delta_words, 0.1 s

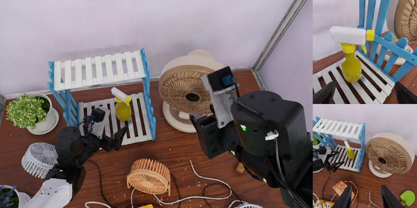R 102 397 208, -35 59 73, 90 0 43, 45. L -132 664 314, 51 31 80, 85 -5 -52, 90. Camera 807, 1 86 50, 100 -1 0

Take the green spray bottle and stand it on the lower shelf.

R right 0 open 1 L left 1 up 2 near 7 tipnear 2 open 1
